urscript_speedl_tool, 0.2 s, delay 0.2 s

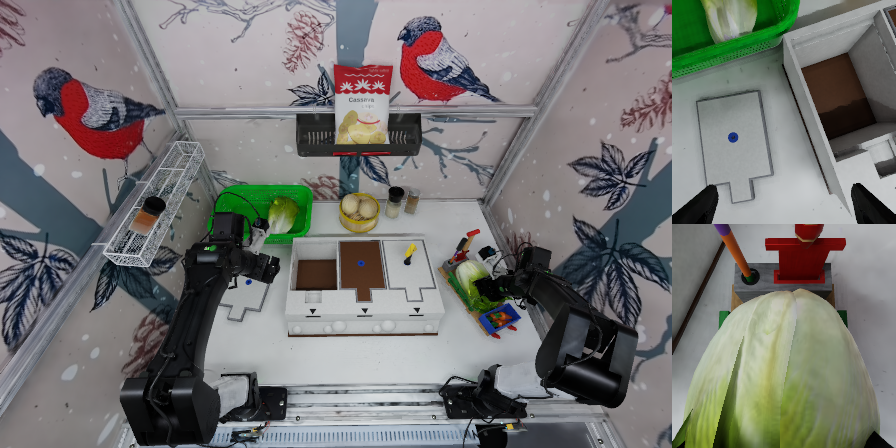R 457 797 423, -20 85 49, 93 1 37, 73. L -206 660 411, 16 87 47, 95 0 -33, 90. Camera 878, 0 76 65, 100 0 0

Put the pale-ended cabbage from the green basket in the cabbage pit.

speedl(in_tool([0.032, -0.030, -0.091, 0.12, -0.08, 0.08]), a=5) # right
rq_move(21) # right
speedl(in_tool([0.169, -0.097, 0.174, 0.05, -0.01, -0.03]), a=5) # left
rq_move(6) # left
